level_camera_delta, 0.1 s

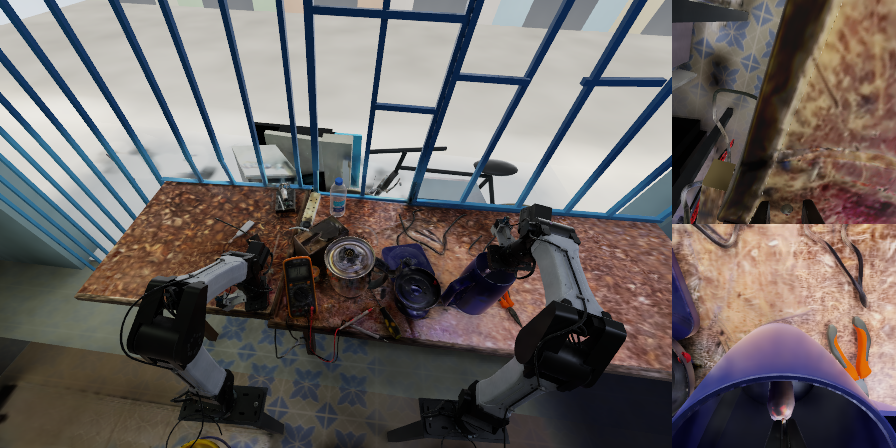R 478 673 419, 5 96 28, 99 -2 -11, 4. L -216 827 360, 6 100 -1, -21 3 98, 20. Camera 858, 2 76 65, 100 -2 0

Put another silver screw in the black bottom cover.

R497527502496501501498 L502502502501500499501
